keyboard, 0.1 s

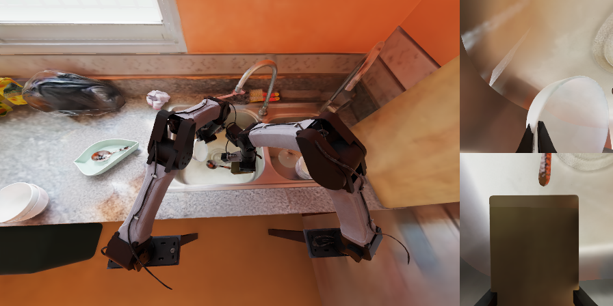R 96 656 257, 10 99 -2, 9 1 100, 57. L -138 635 381, -51 86 2, 51 32 -80, 5. Camera 741, 2 90 44, 100 -2 0

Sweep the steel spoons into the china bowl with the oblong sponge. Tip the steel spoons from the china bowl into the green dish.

R> x41 L> a1 x5
